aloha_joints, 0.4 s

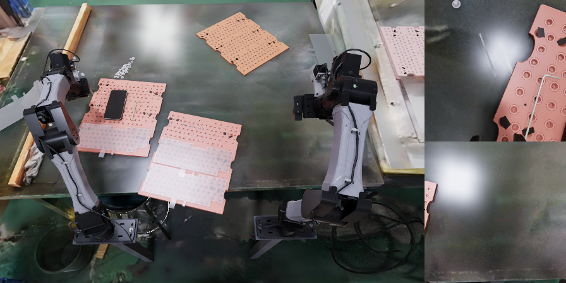R joints -14 76 99 -85 -5 -12, 273 -358 307, 47 -1 -88, -1 -100 0, 92. L joints 17 131 115 -43 1 1, 546 479 93, 49 15 -86, 28 -96 -1, 25. Camera -194 -45 932, 51 -2 -86, -2 -100 1
[0.302, 2.283, 2.006, -0.743, 0.009, 0.012, 0.28, -0.236, 1.333, 1.724, -1.476, -0.086, -0.202, 1.00]

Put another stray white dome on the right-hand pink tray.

[0.318, 2.151, 1.853, -0.611, -0.176, -0.322, 0.28, -0.236, 1.333, 1.724, -1.476, -0.086, -0.202, 1.00]
